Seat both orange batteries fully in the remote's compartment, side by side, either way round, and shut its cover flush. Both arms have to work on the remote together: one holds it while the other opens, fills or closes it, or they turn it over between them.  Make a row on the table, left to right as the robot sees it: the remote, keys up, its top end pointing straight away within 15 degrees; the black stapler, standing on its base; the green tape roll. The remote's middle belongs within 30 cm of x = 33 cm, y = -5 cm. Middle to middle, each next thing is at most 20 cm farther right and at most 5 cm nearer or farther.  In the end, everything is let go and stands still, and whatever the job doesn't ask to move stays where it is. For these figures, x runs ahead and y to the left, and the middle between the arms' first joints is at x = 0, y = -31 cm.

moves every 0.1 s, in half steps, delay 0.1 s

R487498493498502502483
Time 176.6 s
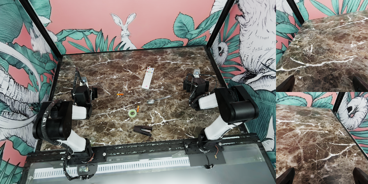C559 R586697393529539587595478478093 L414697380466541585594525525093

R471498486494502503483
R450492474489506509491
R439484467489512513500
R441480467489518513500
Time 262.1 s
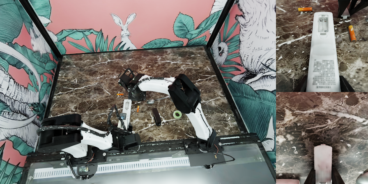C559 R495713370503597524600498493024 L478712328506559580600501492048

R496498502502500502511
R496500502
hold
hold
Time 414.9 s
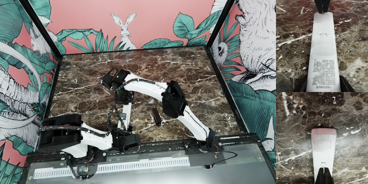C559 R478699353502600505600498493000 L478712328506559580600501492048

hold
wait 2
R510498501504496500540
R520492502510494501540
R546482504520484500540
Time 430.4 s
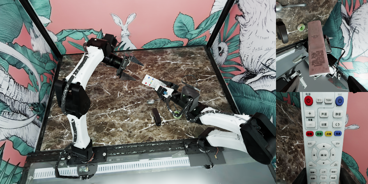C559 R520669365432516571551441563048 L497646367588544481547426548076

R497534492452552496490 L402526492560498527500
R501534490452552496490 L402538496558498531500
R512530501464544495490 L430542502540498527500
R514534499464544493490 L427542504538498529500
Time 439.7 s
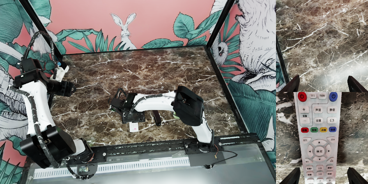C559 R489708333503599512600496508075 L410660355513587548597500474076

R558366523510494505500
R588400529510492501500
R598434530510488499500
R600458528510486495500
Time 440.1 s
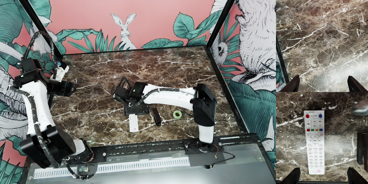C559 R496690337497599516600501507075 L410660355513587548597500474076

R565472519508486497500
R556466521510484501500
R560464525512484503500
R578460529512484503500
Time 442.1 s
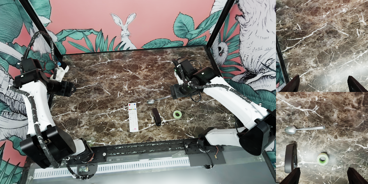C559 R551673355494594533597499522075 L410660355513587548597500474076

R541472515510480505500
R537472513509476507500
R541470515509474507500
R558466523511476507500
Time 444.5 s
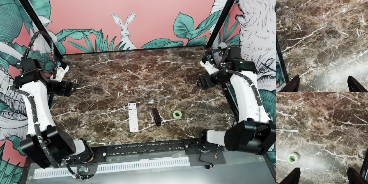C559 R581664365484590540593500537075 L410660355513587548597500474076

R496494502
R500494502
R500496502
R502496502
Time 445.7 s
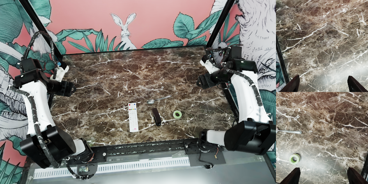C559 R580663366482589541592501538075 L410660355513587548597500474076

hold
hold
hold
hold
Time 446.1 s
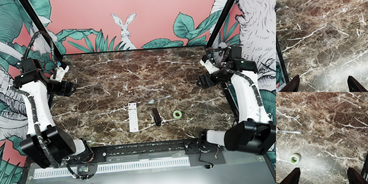C559 R580663366482589541592501538075 L410660355513587548597500474076

done
